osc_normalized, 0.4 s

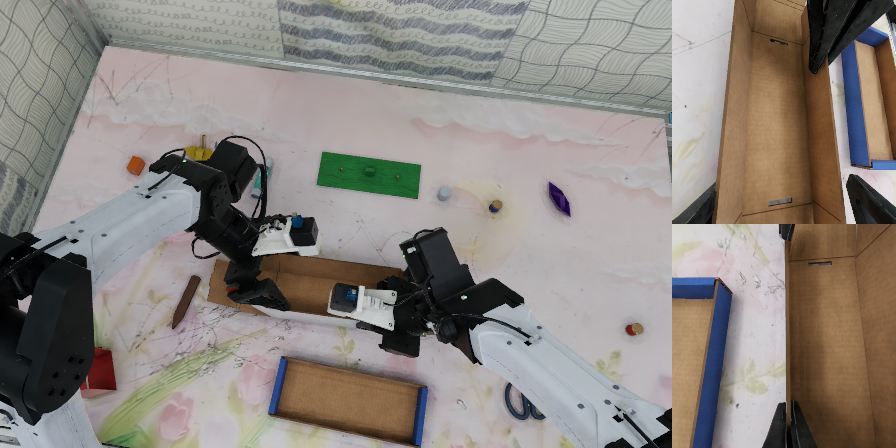R 270 -20 40, -8 59 -80, 100 1 -9, 3. L 316 106 57, -27 -66 -70, -93 0 36, 87. Camera 150 12 767, 35 4 -94, 15 -99 1

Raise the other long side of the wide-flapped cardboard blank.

[-0.001, 0.000, 0.000, 0.000, 0.000, 0.000, 1.00, -0.015, -0.001, 0.001, 0.013, -0.006, -0.001, -1.00]
